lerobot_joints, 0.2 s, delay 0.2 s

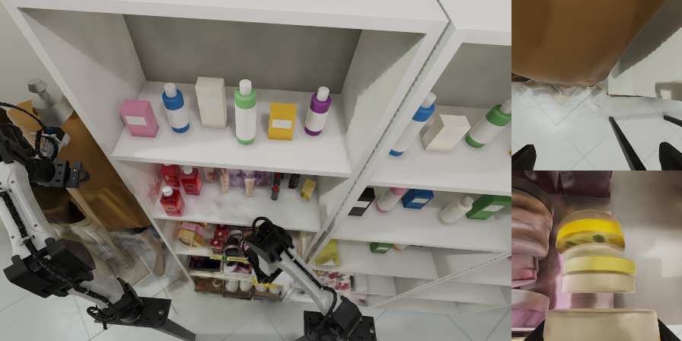R joints 49 172 66 42 33 39, 309 -96 70, 65 -8 -75, -1 -99 10, 70. L joints 41 91 110 -88 19 37, 278 477 662, 47 -2 -88, -1 -100 2, 94. Camera -110 -46 1315, 57 2 -82, 7 -100 2
{"right_j1.pos": 49.3, "right_j2.pos": 172.1, "right_j3.pos": 65.8, "right_j4.pos": 42.3, "right_j5.pos": 33.2, "right_j6.pos": 39.5, "right_grip.pos": 74, "left_j1.pos": 40.8, "left_j2.pos": 90.7, "left_j3.pos": 109.8, "left_j4.pos": -87.8, "left_j5.pos": 18.9, "left_j6.pos": 37.4, "left_grip.pos": 100}

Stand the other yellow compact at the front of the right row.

{"right_j1.pos": 48.3, "right_j2.pos": 173.3, "right_j3.pos": 68.1, "right_j4.pos": 39.1, "right_j5.pos": 31.6, "right_j6.pos": 39.6, "right_grip.pos": 71, "left_j1.pos": 40.8, "left_j2.pos": 90.7, "left_j3.pos": 109.8, "left_j4.pos": -87.8, "left_j5.pos": 18.9, "left_j6.pos": 37.4, "left_grip.pos": 100}
